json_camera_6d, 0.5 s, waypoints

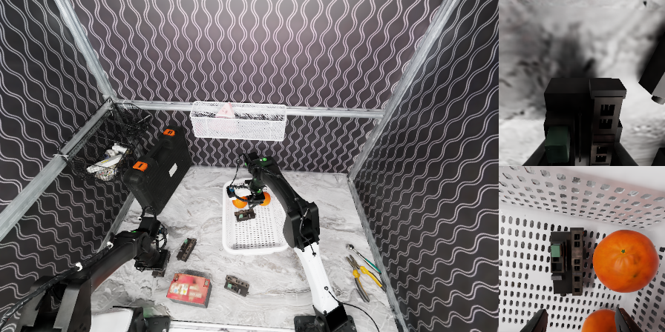R 0 154 915, -27 66 70, -25 -75 61, 56. L -344 383 801, 2 66 75, 100 4 -6, 42. Camera 884, 1 -68 -73
{"right": {"position": [0.000, 0.154, 0.915], "rotation": [-0.931, 0.011, -0.366, -0.249, -0.752, 0.610], "gripper": 0.056}, "left": {"position": [-0.344, 0.383, 0.801], "rotation": [0.066, -0.752, 0.656, 0.998, 0.038, -0.057], "gripper": 0.042}}

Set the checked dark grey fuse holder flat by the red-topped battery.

{"right": {"position": [0.007, 0.169, 0.910], "rotation": [-0.933, 0.017, -0.359, -0.268, -0.698, 0.664], "gripper": 0.056}, "left": {"position": [-0.350, 0.401, 0.794], "rotation": [0.058, -0.711, 0.700, 0.998, 0.050, -0.032], "gripper": 0.000}}
